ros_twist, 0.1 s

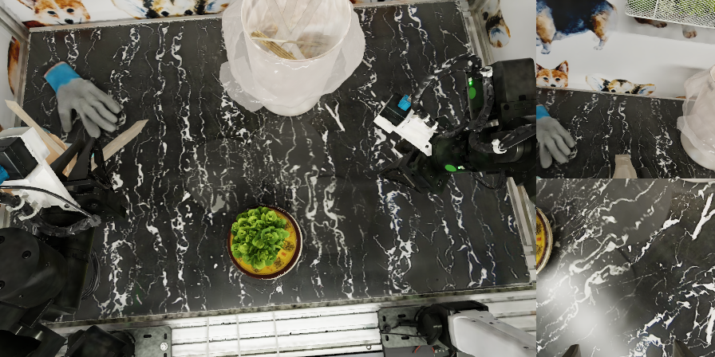R 289 -221 194, 20 44 -87, 78 -61 -13, 54. L 294 221 336, 97 -3 -24, 0 -99 11, 19. Camera 136 0 746, 24 -1 -97, -7 -100 -1

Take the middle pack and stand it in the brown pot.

right_twist: {linear: {x: 0.000, y: 0.000, z: 0.000}, angular: {x: 0.00, y: 0.00, z: 0.00}}
right_gripper: {position: 0.055}
left_twist: {linear: {x: 0.008, y: 0.068, z: 0.026}, angular: {x: 0.07, y: 0.13, z: 0.72}}
left_gripper: {position: 0.000}
